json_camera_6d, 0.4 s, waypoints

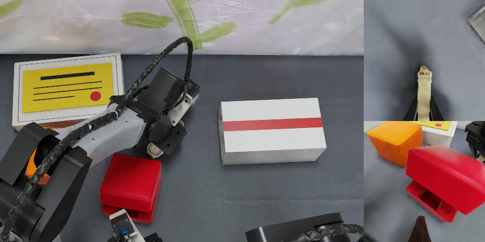R -101 210 871, -36 -49 79, 90 -41 16, 0. L -26 24 1000, 22 13 97, 76 59 -25, 15. Camera 954, 0 -39 -92
{"right": {"position": [-0.101, 0.210, 0.871], "rotation": [-0.244, -0.767, -0.594, 0.899, -0.409, 0.158], "gripper": 0.000}, "left": {"position": [-0.026, 0.024, 1.000], "rotation": [0.607, -0.794, -0.036, 0.762, 0.595, -0.255], "gripper": 0.015}}

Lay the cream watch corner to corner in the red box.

{"right": {"position": [-0.101, 0.210, 0.871], "rotation": [-0.244, -0.766, -0.595, 0.899, -0.409, 0.158], "gripper": 0.000}, "left": {"position": [-0.032, -0.001, 0.941], "rotation": [0.619, -0.781, -0.080, 0.742, 0.615, -0.267], "gripper": 0.011}}
